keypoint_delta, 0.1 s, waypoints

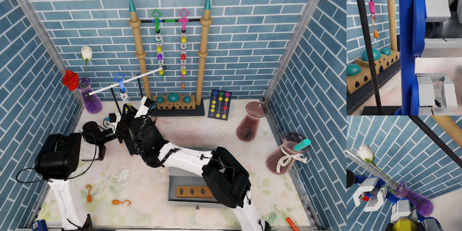R -198 539 507, -42 -5 91, 58 76 30, 21. L -217 703 545, 87 1 49, 49 1 -87, 19. Camera 847, -2 76 65, 100 3 0

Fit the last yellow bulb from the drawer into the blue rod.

R507497493483480491515523507 L501500501496500506507500487
